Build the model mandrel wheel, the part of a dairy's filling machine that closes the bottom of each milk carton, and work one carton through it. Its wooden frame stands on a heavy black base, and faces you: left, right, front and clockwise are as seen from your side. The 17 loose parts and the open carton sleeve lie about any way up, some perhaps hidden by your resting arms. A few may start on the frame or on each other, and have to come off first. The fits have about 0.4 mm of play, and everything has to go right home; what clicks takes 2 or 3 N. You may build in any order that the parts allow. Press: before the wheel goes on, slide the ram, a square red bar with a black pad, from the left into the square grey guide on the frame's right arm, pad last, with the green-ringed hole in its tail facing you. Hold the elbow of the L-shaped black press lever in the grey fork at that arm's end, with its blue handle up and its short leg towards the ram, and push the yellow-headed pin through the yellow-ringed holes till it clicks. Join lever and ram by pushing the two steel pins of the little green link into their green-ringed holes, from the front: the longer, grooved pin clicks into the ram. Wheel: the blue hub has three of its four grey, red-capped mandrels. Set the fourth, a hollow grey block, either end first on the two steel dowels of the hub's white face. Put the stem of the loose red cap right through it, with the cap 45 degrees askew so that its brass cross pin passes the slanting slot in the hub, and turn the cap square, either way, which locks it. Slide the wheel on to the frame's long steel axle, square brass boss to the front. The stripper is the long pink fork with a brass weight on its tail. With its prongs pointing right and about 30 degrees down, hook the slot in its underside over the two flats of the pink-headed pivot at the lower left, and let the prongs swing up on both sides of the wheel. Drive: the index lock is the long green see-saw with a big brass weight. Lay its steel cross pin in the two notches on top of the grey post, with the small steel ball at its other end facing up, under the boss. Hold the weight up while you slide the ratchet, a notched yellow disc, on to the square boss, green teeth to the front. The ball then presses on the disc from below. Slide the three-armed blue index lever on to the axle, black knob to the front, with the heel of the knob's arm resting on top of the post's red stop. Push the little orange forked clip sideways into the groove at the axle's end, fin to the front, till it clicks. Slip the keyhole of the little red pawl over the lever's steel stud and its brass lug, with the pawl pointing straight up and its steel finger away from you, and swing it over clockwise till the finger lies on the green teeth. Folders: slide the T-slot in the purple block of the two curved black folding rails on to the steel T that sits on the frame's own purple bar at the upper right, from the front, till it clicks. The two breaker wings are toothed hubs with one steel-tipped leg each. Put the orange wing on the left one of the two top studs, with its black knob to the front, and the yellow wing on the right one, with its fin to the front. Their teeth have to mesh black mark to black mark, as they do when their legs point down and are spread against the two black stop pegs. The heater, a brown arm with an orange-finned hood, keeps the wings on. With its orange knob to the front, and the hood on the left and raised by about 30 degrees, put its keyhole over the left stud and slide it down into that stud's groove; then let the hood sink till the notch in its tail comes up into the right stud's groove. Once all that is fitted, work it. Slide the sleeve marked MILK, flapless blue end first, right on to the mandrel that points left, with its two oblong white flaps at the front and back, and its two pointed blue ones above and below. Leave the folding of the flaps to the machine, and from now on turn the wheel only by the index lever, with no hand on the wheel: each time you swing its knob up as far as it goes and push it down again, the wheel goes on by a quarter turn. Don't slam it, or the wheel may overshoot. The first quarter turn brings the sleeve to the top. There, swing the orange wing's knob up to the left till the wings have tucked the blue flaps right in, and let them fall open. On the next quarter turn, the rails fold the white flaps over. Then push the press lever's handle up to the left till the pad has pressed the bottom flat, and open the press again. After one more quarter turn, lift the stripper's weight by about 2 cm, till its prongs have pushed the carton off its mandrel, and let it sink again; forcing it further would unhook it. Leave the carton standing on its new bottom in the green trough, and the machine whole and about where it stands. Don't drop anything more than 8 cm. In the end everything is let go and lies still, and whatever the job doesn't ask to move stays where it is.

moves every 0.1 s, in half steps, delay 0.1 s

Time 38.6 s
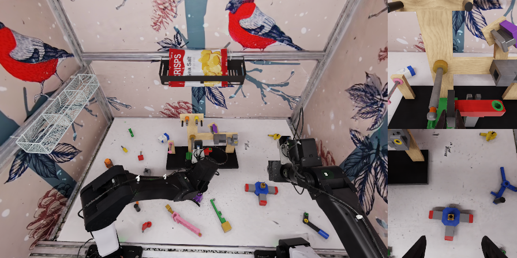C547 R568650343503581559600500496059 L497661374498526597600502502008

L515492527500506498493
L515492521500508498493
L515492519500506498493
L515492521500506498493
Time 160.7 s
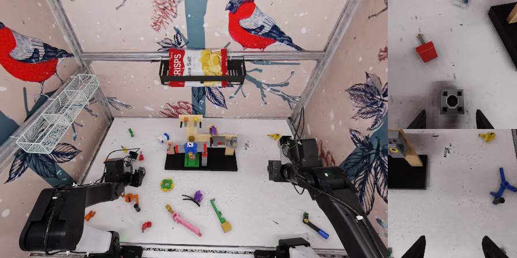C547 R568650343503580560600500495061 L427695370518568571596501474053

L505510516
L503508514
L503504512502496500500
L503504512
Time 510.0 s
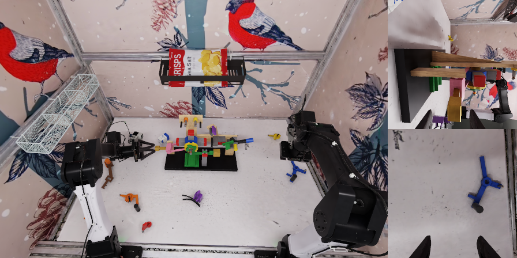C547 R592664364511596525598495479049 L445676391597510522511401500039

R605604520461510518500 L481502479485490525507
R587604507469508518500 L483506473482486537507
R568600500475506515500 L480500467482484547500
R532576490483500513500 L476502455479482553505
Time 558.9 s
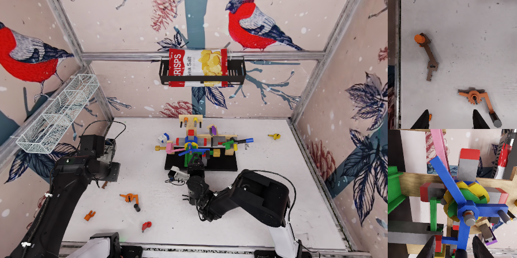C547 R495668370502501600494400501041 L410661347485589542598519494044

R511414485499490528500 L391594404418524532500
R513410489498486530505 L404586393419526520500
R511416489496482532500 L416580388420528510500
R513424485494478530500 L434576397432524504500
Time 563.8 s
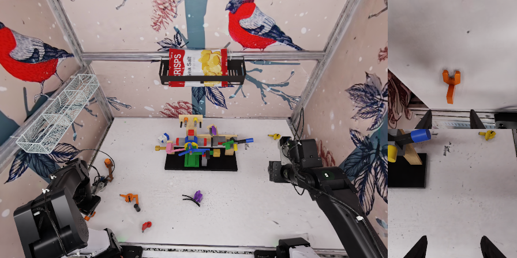C547 R569650342503581559600500495057 L384691319475595481592517464040

L486520509506502504500
L487516511506504504500
L489516511506504502500
L490518505
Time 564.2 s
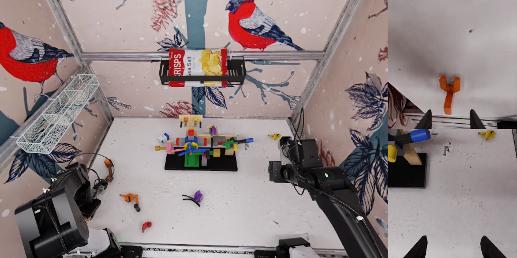C547 R569650342503581559600500495057 L383694318475595481592517465040

L490518503502502502500
L492514506
L492512506
L494510504502502502500
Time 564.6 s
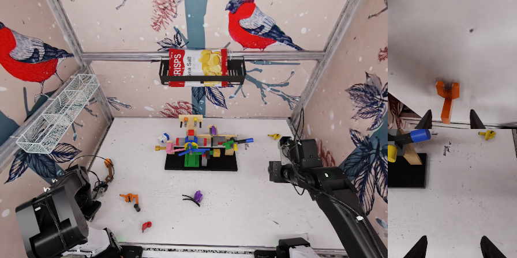C547 R569650342503581559600500495057 L383697317475595480592517464040

L494508504
L494504504
L492502506
L494502506
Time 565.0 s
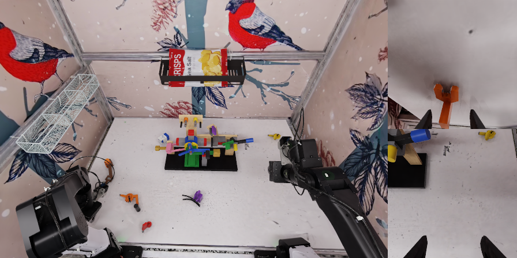C547 R569650342503581559600500495057 L383698317475595480592517464040

L494502506
L494502506
L494502504
L494500504
L496500504
L496500504
L496500504
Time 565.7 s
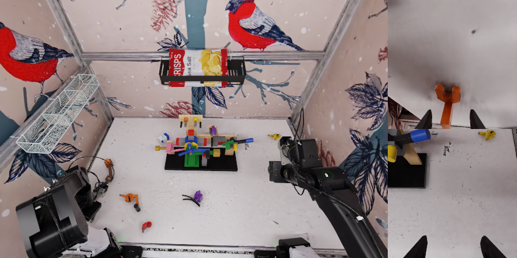C547 R569650342503581559600500495057 L382698317475595480592517464040

L496500504
L496500504
L496500504
L498500504
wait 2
L500500500502500500461
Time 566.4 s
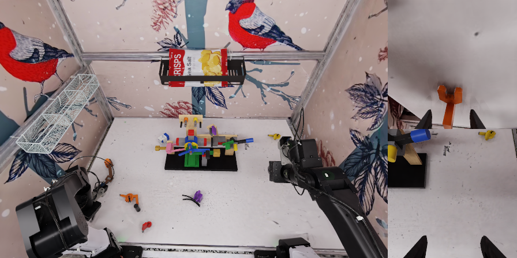C547 R569650342503581559600500495057 L382698317474595481592518464040

L500500500502500500461
L500500500502500500482
L502500500500500498494
L502500500502500498494
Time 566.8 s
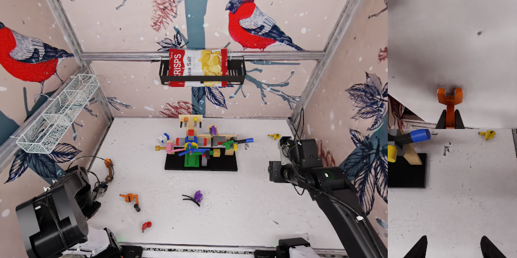C547 R569650342503581559600500495057 L382698317474595481591518464007

L502500500502500498494
hold
L504500502
L504500502
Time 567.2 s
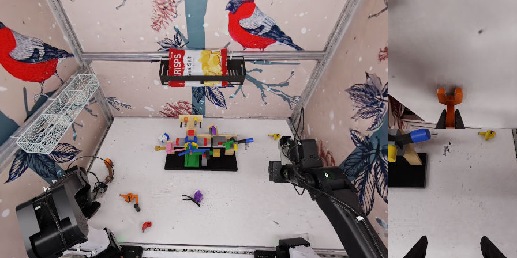C547 R569650342503581559600500495057 L382698317474595481591518464007

L504500502
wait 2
L508484496498500496494
L511468487494500494494
L506452494498500498494
L496440508504500502494
L495454510
L498472506
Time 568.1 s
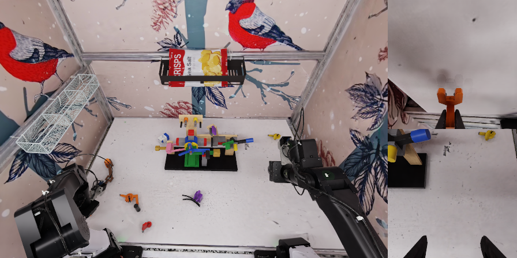C547 R569650342503581559600500495057 L382693317474595481591518464007

L502486498
L500488500
L498488502
L498488504
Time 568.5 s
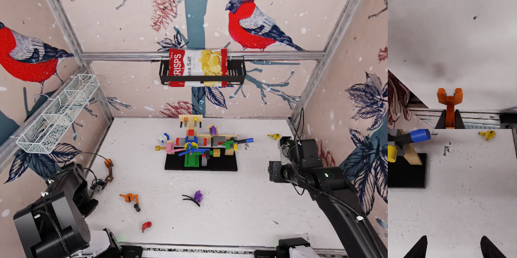C547 R569650342503581559600500495057 L382691317474595481591517464007

L498488504
L498488504
L496488506
L496488506
L496488506
L496488506
L496488506
L498490504
L498494502
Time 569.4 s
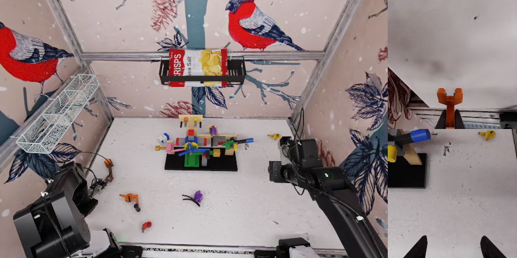C547 R569650342503581559600500495057 L382691317474595481591518464007

hold
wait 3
L501490520509496512494
L502480540515494523494
L522462579534494538494
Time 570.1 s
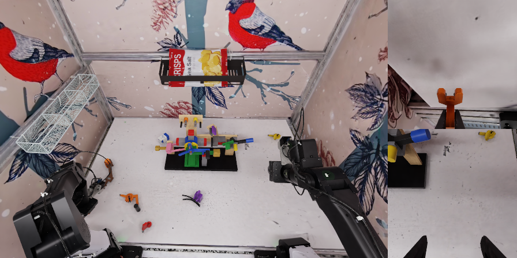C547 R569650342503581559600500495057 L382690318473595482591519464007

L538446610553494551494
L563430625573494548494
L577422624584490542494
L592418609593488523494
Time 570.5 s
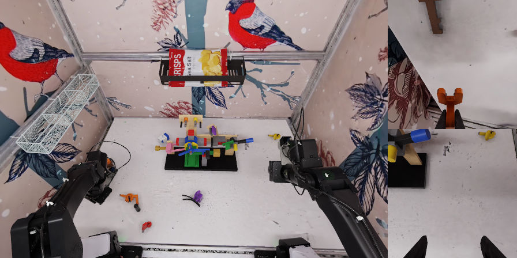C547 R569650342503581559600500495057 L392682333455589507582544464007

L603414601599488511494
L613420594598490495494
L619428592593492483494
L609452588579492478494
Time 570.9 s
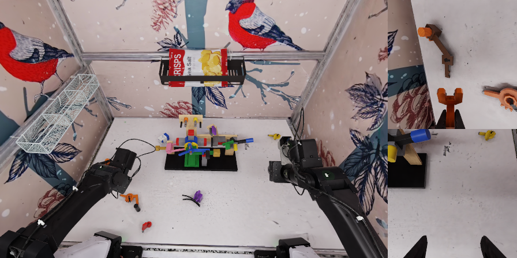C547 R569650342503581559600500495057 L412672347453576545578560481007

L601468589569492474494
L592484581559490473494
L590492575555492473494
L598492567554494469494
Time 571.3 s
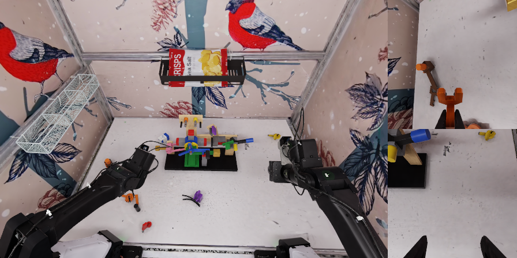C547 R569650342503581559600500495057 L429669359462565566584554494007

L601492561554496465494
L615494552554496459494
L623494546554498455494
L628496531552498451494
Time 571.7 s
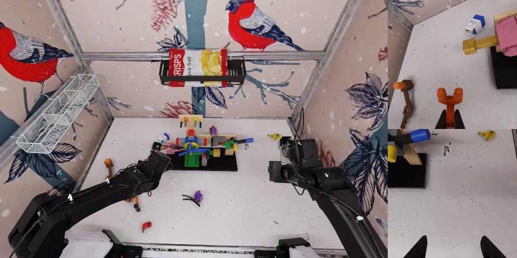C547 R569650342503581559600500495057 L446670366473556578591542501007

L627496519549498447494
L621494508545498446494
L614496498541500444494
L598498489535498446494
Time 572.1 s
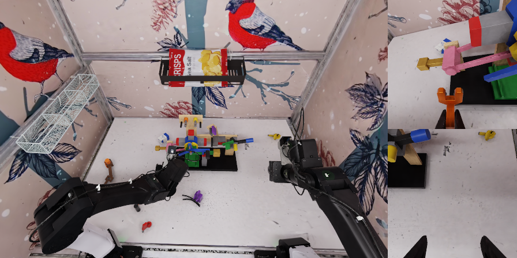C547 R569650342503581559600500495057 L467672368488546588597523501007

L587500483531498448494
L573498480528498452494
L563498479524498457494
L553498477520498461494
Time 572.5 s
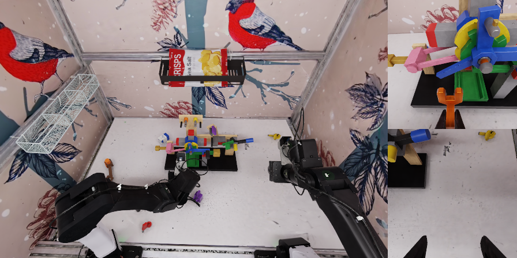C547 R569650342503581559600500495057 L482674364500537593600504498007

L549500475518500463494
L537504488514500469494
L528506501511500475494
L515504515509496481494
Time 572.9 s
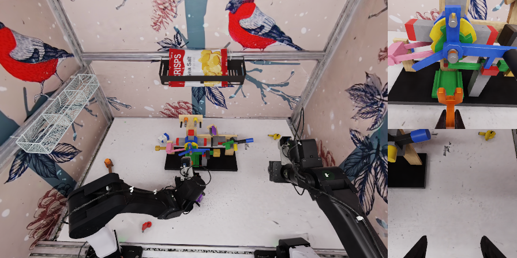C547 R569650342503581559600500495057 L490675362508531595599491495007

L505502522507494486494
L505498518505496488494
L505494514505496488494
L508492506505498490494
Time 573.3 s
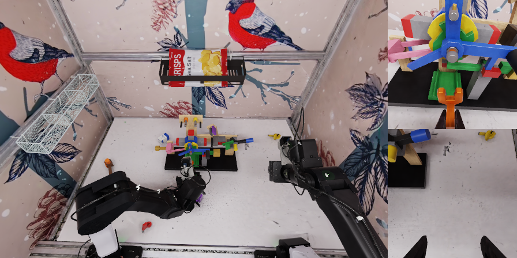C547 R569650342503581559600500495057 L490676363507530595599488496007

L508494504505498490494
L506496504506498492494
L506496504506498492494
L506496504504498492494
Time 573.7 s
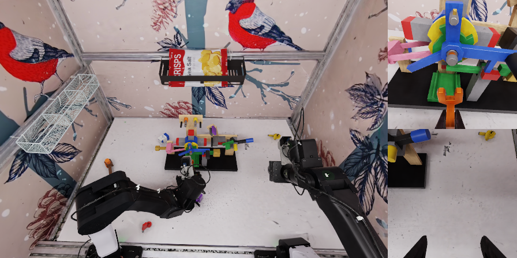C547 R569650342503581559600500495057 L491676364508529595599487496007

L506496502504498492494
L506496502504498492494
L504498502504498494494
L504498502504498494494
L504498502504498494494
L504498502504498494494
L504498502504498494494
L504498502504498494494
L502498502504498494494
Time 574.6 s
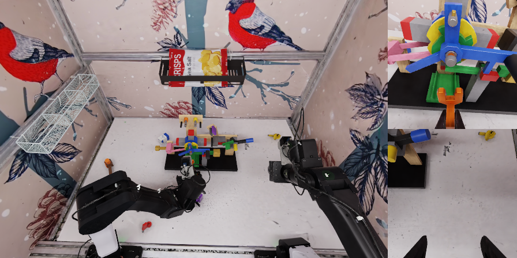C547 R569650342503581559600500495057 L491676364508529595599486496007

L500496502
hold
hold
hold
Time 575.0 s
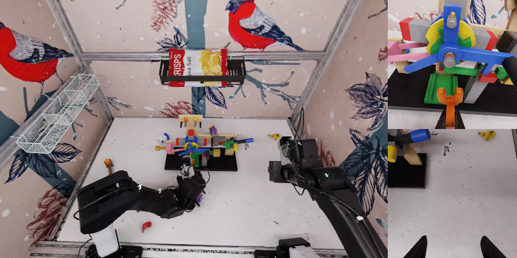C547 R569650342503581559600500495057 L492675364509528596599484496007

hold
hold
hold
L498502498
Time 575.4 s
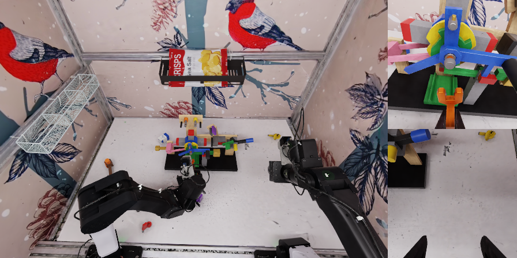C547 R569650342503581559600500495057 L492675364508527596599484496007

hold
hold
L500504506498502502494
L503506514496504502494
L505504522
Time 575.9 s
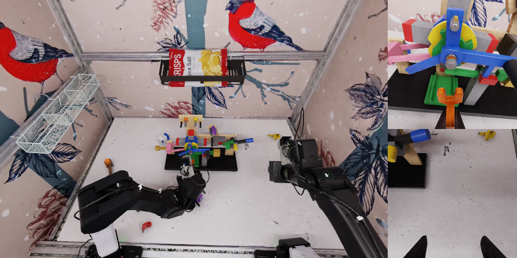C547 R569650342503581559600500495057 L491675365508527596599483497007

L507500526
L511496523
L513496519498506500494
L511498515498506502494
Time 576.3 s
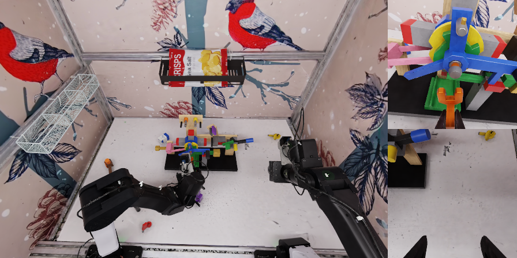C547 R569650342503581559600500495057 L491675368507528596598483498007

L509498518
L507496518
L509496518
L511496511
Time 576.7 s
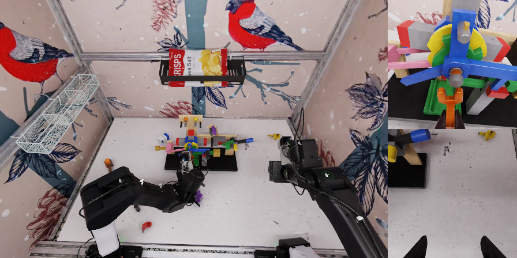C547 R569650342503581559600500495057 L491675370507528596598483498007

L512496505
L510496503
L510496503
L510496503
L510496503
L510494503
L510494503
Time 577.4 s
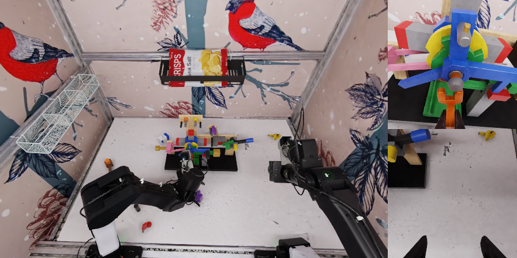C547 R569650342503581559600500495057 L491676371507529596599483497007

L508496504
L504498502
L504498502
L504498502
L504498502
L504498502
L504498502
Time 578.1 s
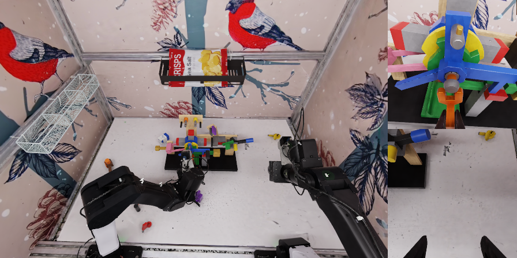C547 R569650342503581559600500495057 L492675371508529595599483496007

L502498502
hold
hold
hold
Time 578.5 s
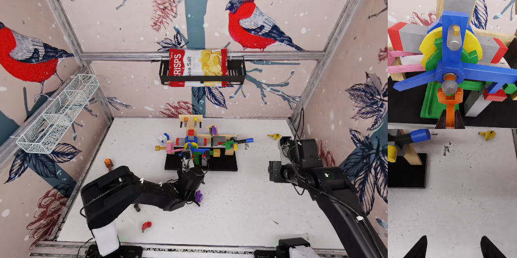C547 R569650342503581559600500495057 L492675371509529595599484495007

L502496500502498500494
L502492502504498500494
L500490502
L498492500506498500494
L496494500506498502494
L496496498506498502494
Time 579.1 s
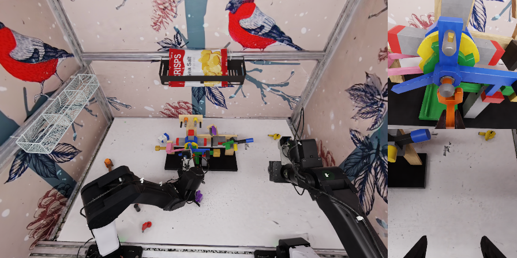C547 R569650342503581559600500495057 L492674372510528596599484495007

L494498498
L494498498
L494498496
L494498496
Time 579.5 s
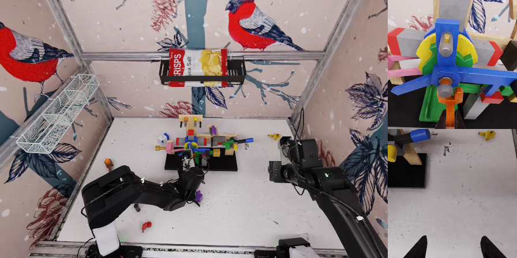C547 R569650342503581559600500495057 L492674372509527596599485495007

L496498496
L494498496
L494498496
L494498498
L494498496
L494498496
L496498496
L496498496
L494498496
L494498498
L494498498
L496498496
L496498496
L494498496
L494498498
L494498498
L496498496
L496498496
L494498496
L494498498
L494498498
L494498496
L494498496
L496498496
L494498496
L494498496
L494498498
L494498496
L494498496
L494498496
L494498496
L494498496
L494500498
L494502498
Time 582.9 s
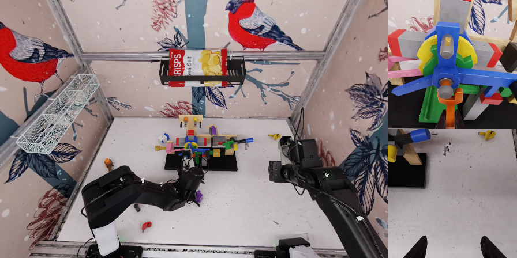C547 R569650342503581559600500495057 L492674372509526596599484494007

L494502498
L496504498
L496504498
L496504498
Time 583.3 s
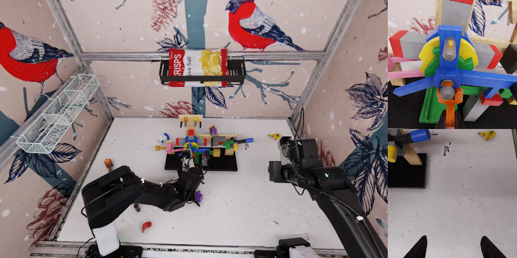C547 R569650342503581559600500495057 L492673372509525596599484495007

L494504498
L496504498
L496504498
L496504498
L494504500
L496504498498500502494
L498506498496500502494
L500504496494500500494
L498502496492500500494
L498500496492500500494
L498492496494500500494
L502482498
L502476498
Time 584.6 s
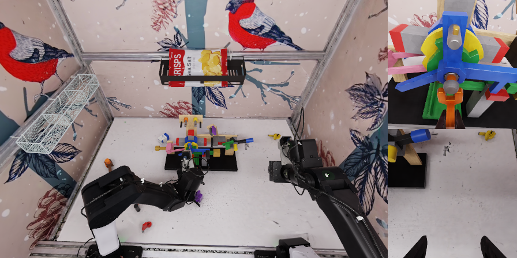C547 R569650342503581559600500495057 L491675371508528596599486496007

L502474500
L504472500
L504474500498502494494
L506474500500502494494
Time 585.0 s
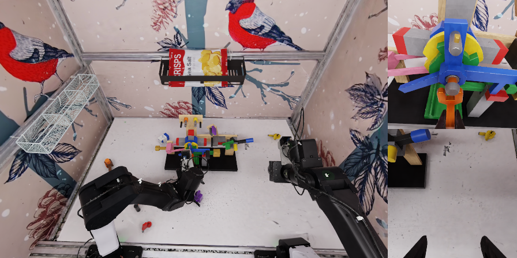C547 R569650342503581559600500495057 L491674371508528596599487496007

L506476500500502494494
L506480502
L506480502
L506482502
L506480502
L506480502
L506482502
L506480502
L506480502
L506480502
L506480502
L506482502
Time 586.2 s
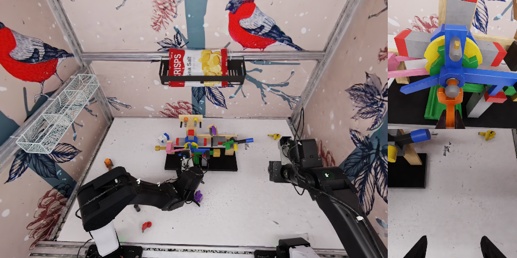C547 R569650342503581559600500495057 L491673371508528596599486496007

L506482502
L504486502
L502488502
L502488502
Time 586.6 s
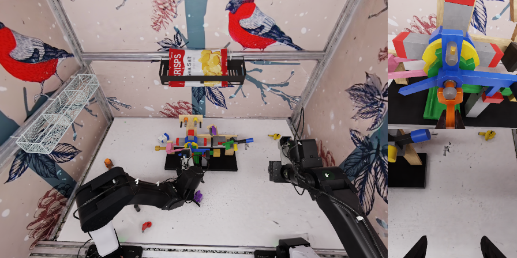C547 R569650342503581559600500495057 L491673371509529595599486495007

L502488502
L502488502
L502488502
L502488502
L502488502
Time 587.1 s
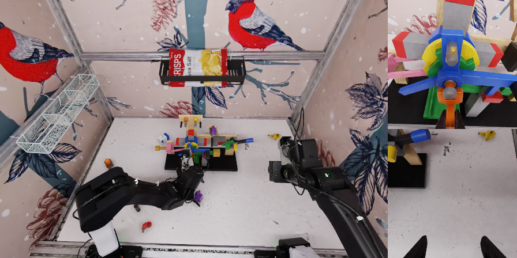C547 R569650342503581559600500495057 L491673371509529595599486495007

L502488502
L502490502
L502490502
L502490502
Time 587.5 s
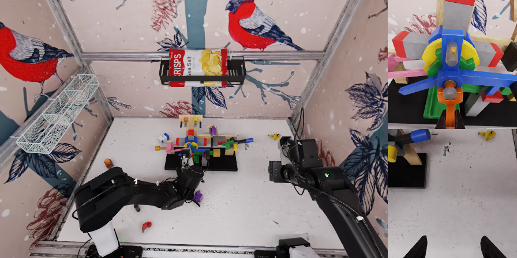C547 R569650342503581559600500495057 L491672371509530595599485495007

L502488504504498494494
L500486504506496494494
L500480506509494489494
L500472508513492487494
L501472512513492487494
L499470514513492485494
L499470514513492485494
L499468516513492485494
L501470512511492487494
L501472510511494489494
L502472508511494489494
L502472506509494489494
L502472506509494489494
L502472506509494489494
L502472506509494489494
L502472506509494489494
L502472506509494489494
L502472506509494489494
L500472508509494489494
L500472508510494491494
L500480506510494491494
L502486506508496492494
L502490506506496494494
L502496504506496494494
L502500504506496496494
L502504504506496496494
L504510504506498496494
L504516504
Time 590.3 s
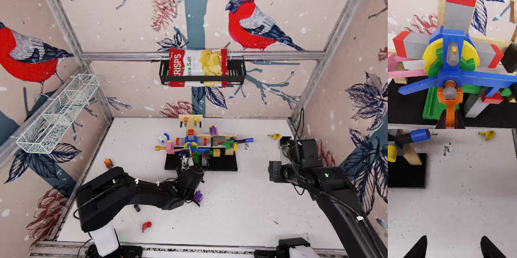C547 R569650342503581559600500495057 L491672371509529595599484496007

L504516504
L504528500498500504494
L506540498494504508494
L506540498494504508494
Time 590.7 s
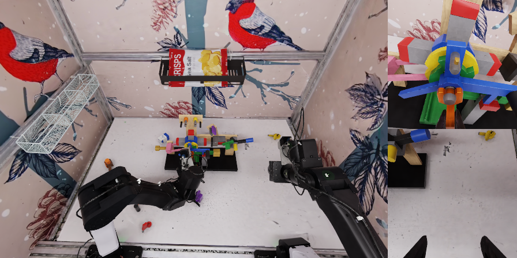C547 R569650342503581559600500495057 L491671372507524597598480498007

L506540498494506508494
L506540498492506508494
L508540498493506510494
L508540496493508510494
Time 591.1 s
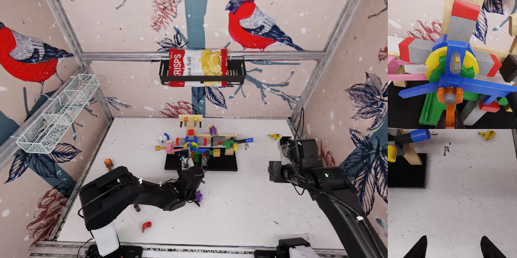C547 R569650342503581559600500495057 L491671372506523597598479499007

L508540496493508510494
L508540496491508511494
L508540496491508511494
L508540496491508511494
L508540496491508511494
L508540496491508511494
L508538496493508510494
L508538496493508510494
L508538496491508511494
